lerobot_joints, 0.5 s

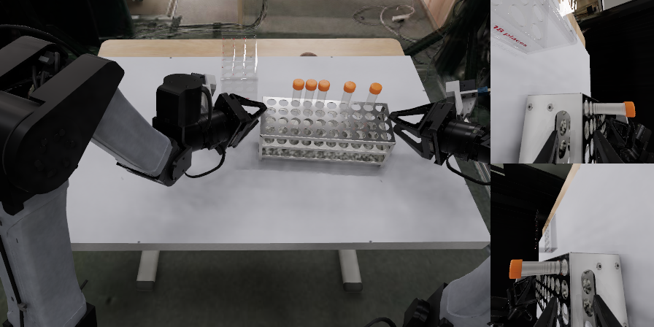R joints -32 105 50 -5 -64 15, 379 -288 77, 66 65 -38, -5 -46 -89, 36. L joints -23 113 43 50 27 -67, 407 -25 73, 59 -75 -31, -1 -38 92, 36. Camera -61 3 570, 58 -1 -82, -1 -100 0
{"right_j1.pos": -32.1, "right_j2.pos": 105.0, "right_j3.pos": 50.0, "right_j4.pos": -5.4, "right_j5.pos": -64.0, "right_j6.pos": 14.8, "right_grip.pos": 38, "left_j1.pos": -22.9, "left_j2.pos": 113.2, "left_j3.pos": 43.0, "left_j4.pos": 50.0, "left_j5.pos": 27.2, "left_j6.pos": -66.6, "left_grip.pos": 38}

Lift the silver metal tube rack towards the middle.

{"right_j1.pos": -29.4, "right_j2.pos": 104.8, "right_j3.pos": 49.9, "right_j4.pos": -5.0, "right_j5.pos": -63.1, "right_j6.pos": 16.7, "right_grip.pos": 37, "left_j1.pos": -25.8, "left_j2.pos": 113.4, "left_j3.pos": 43.1, "left_j4.pos": 50.6, "left_j5.pos": 24.4, "left_j6.pos": -67.7, "left_grip.pos": 37}
